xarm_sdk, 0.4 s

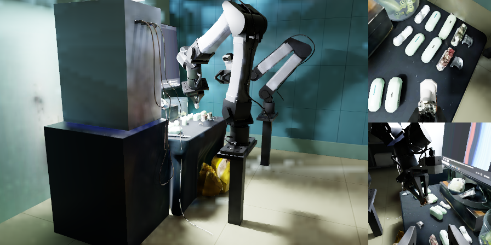R 208 -131 196, 34 94 -1, 94 -34 -2, 36. L 251 64 108, 18 -60 -78, -86 -49 17, 15. Camera -209 1203 270, 40 -89 -21, -91 -41 0
right.set_servo_cartesian([208.4, -131.2, 195.8, -118.8, -88.7, 8.9])
right.set_gripper_position(333)
left.set_servo_cartesian([250.8, 63.8, 108.0, 167.7, -37.0, -52.9])
left.set_gripper_position(138)

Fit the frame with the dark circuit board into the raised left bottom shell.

right.set_servo_cartesian([208.4, -131.1, 195.9, -118.3, -88.7, 8.5])
right.set_gripper_position(335)
left.set_servo_cartesian([240.7, 53.1, 150.9, 152.0, -60.7, -45.9])
left.set_gripper_position(96)
